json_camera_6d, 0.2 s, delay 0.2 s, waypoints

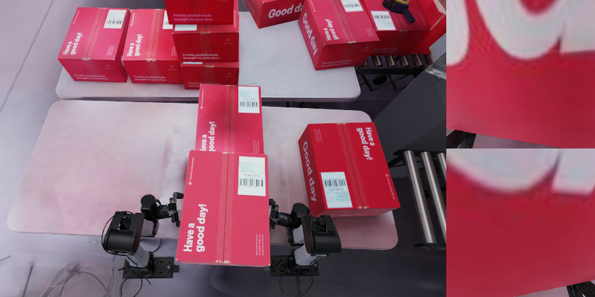R 141 278 1142, -96 -19 21, 25 -91 32, 95. L -135 256 1139, 98 -11 16, 16 94 -31, 95. Camera 1248, 1 -42 -91
{"right": {"position": [0.141, 0.278, 1.142], "rotation": [-0.126, -0.361, -0.924, 0.254, -0.912, 0.322], "gripper": 0.095}, "left": {"position": [-0.135, 0.256, 1.139], "rotation": [0.117, -0.335, -0.935, 0.160, 0.935, -0.315], "gripper": 0.095}}

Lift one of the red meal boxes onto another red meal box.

{"right": {"position": [0.137, 0.273, 1.113], "rotation": [-0.097, -0.230, -0.968, 0.183, -0.960, 0.210], "gripper": 0.095}, "left": {"position": [-0.129, 0.258, 1.106], "rotation": [0.068, -0.163, -0.984, 0.069, 0.985, -0.159], "gripper": 0.095}}
